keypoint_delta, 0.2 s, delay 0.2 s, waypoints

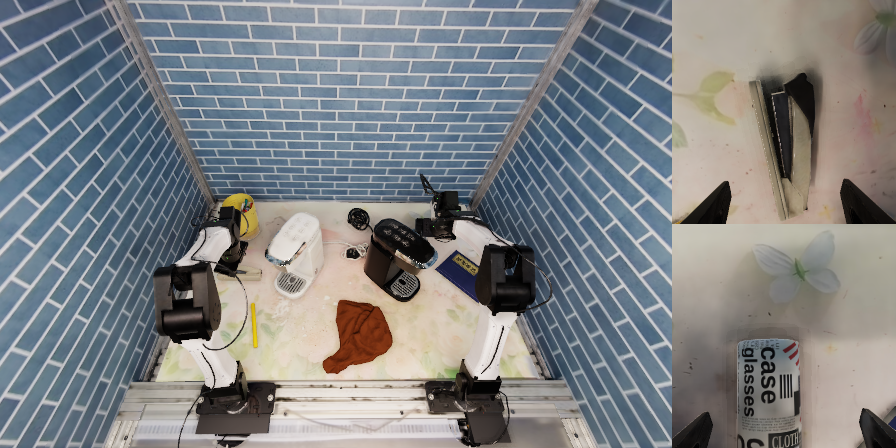R 363 798 629, 2 86 51, 100 2 -6, 93. L -330 797 480, -23 96 17, 18 -13 97, 73. Camera 893, 1 77 64, 100 -2 0

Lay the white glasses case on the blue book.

R483509510493527435503525437 L499499501501501495502499504
